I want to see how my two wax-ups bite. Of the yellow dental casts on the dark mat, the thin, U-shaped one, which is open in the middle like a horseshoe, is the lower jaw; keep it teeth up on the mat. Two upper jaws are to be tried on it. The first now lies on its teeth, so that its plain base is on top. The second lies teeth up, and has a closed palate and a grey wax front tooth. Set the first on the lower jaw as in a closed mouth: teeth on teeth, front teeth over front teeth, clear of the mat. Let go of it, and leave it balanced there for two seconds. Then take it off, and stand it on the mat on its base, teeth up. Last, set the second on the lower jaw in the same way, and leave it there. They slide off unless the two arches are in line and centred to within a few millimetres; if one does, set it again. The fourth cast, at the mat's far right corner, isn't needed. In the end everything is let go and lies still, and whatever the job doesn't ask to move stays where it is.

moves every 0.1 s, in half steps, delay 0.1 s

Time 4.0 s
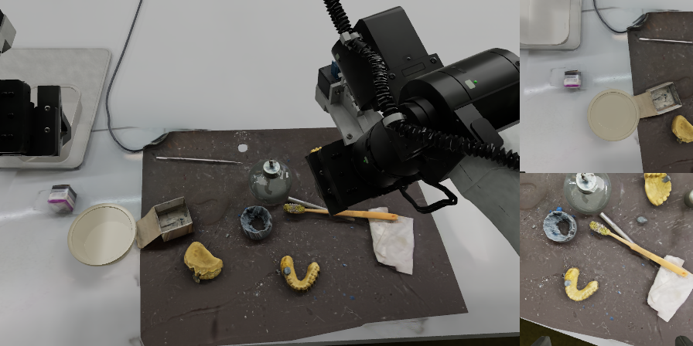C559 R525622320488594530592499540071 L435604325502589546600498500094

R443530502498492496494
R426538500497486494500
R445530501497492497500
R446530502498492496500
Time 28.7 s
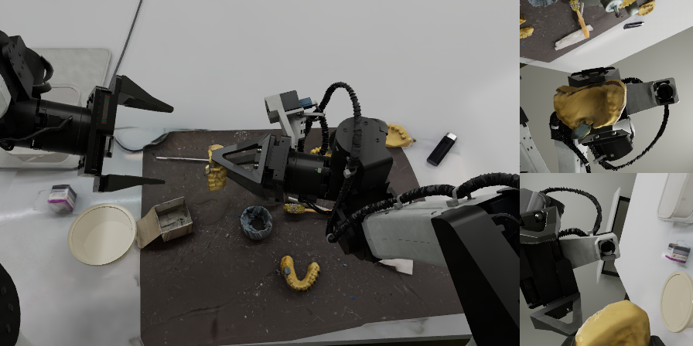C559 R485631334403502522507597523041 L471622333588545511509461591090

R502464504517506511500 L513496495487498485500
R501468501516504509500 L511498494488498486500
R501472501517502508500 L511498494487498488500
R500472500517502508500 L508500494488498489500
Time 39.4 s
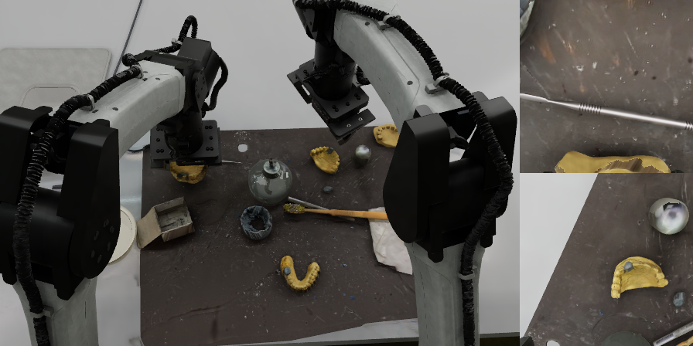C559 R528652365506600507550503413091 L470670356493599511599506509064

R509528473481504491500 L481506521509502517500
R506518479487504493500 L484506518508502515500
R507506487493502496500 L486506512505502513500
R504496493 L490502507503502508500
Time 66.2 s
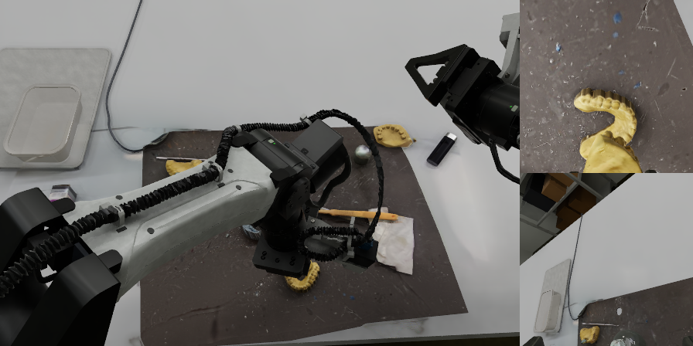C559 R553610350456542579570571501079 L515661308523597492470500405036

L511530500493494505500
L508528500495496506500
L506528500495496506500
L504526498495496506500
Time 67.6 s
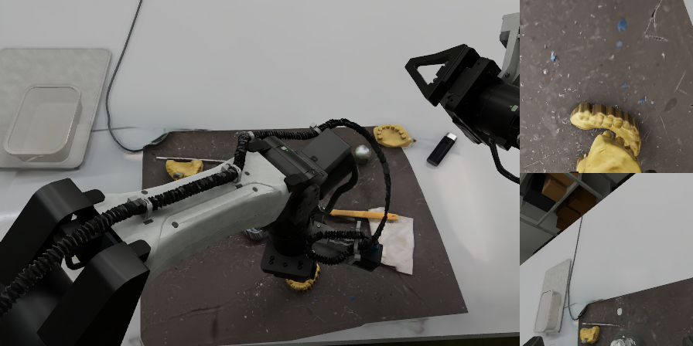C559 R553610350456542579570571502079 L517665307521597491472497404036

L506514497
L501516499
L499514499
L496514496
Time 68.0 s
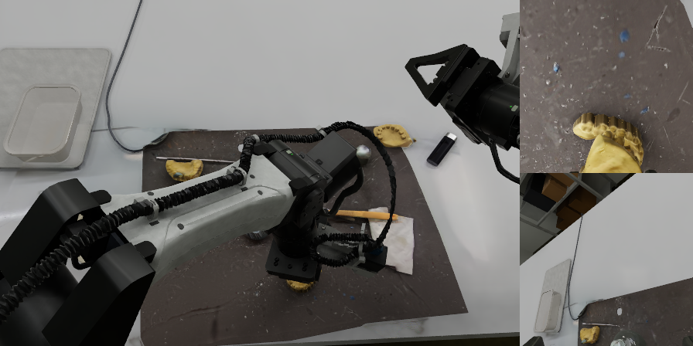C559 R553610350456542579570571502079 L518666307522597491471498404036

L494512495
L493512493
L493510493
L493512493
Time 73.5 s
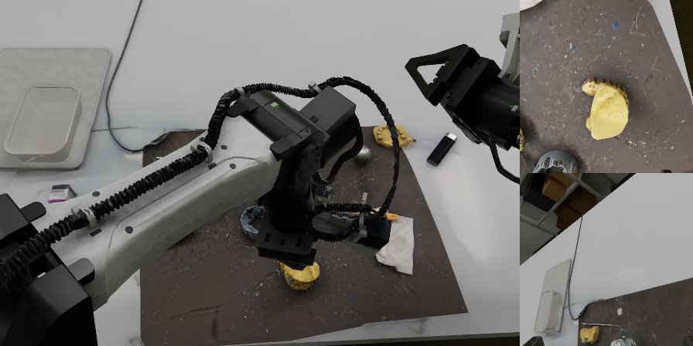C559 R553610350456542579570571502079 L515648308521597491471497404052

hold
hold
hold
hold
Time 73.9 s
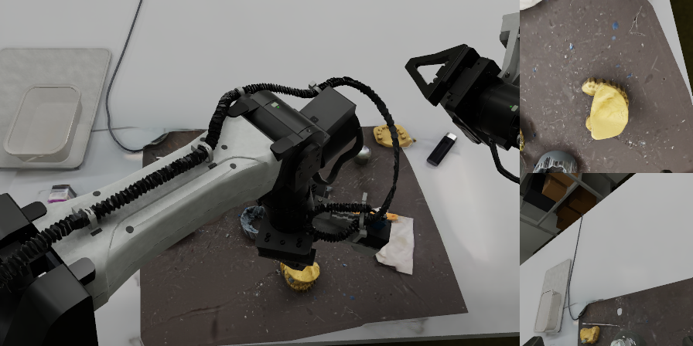C559 R553610350456542579570571502079 L515648308521597491471497404052

done
